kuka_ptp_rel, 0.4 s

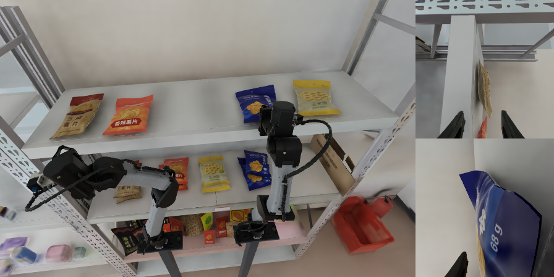R joints -6 73 143 -83 -4 89, 207 -240 582, 97 -3 -22, -22 1 -97, 41. L joints 115 68 112 -56 79 -80, 86 441 571, 82 57 -4, 2 4 100, 45. Camera -421 8 1068, 72 -4 -69, -9 -100 -3

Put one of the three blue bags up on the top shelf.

R: PTP_REL {A1 0.18, A2 -0.07, A3 -0.22, A4 0.15, A5 0.17, A6 0.04}
R: GRIP(41.7)
L: GRIP(45.0)
